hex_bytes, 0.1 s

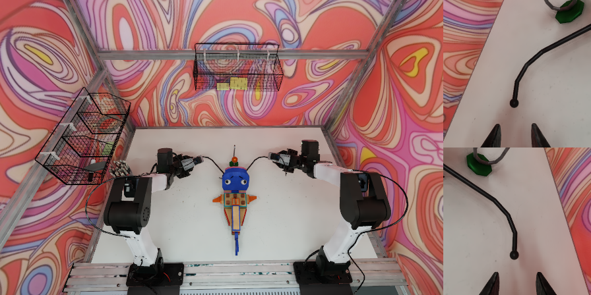R 260 798 578, -57 57 59, 22 -59 78, 35. L -138 806 567, 50 50 70, 37 61 -70, 29. Camera 891, 0 78 63, 100 0 0

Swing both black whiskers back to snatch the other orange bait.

7F77FD83F7E97F1804A0C8117E0849813808814AC3
